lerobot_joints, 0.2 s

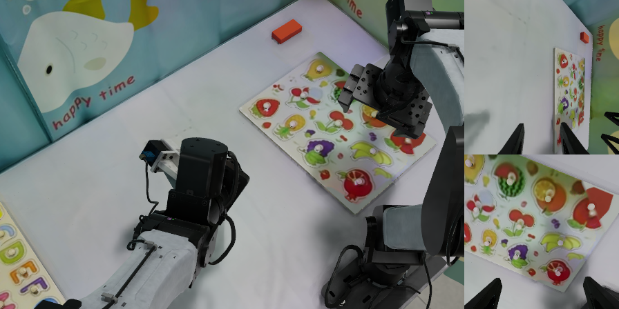R joints -40 68 51 -62 -4 25, 173 -363 112, 19 -7 -98, -90 -41 -15, 86. L joints -54 91 46 5 2 -68, 247 -118 95, 42 -64 -65, 4 -70 71, 40. Camera -74 129 827, 40 -32 -86, -63 -78 0
{"right_j1.pos": -40.4, "right_j2.pos": 67.7, "right_j3.pos": 50.5, "right_j4.pos": -62.0, "right_j5.pos": -3.9, "right_j6.pos": 25.4, "right_grip.pos": 91, "left_j1.pos": -53.8, "left_j2.pos": 91.1, "left_j3.pos": 45.9, "left_j4.pos": 4.9, "left_j5.pos": 2.5, "left_j6.pos": -67.8, "left_grip.pos": 42}

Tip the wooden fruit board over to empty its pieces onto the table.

{"right_j1.pos": -44.2, "right_j2.pos": 69.5, "right_j3.pos": 47.2, "right_j4.pos": -59.6, "right_j5.pos": -4.8, "right_j6.pos": 29.0, "right_grip.pos": 91, "left_j1.pos": -57.3, "left_j2.pos": 99.6, "left_j3.pos": 46.9, "left_j4.pos": 19.1, "left_j5.pos": 0.0, "left_j6.pos": -72.7, "left_grip.pos": 41}
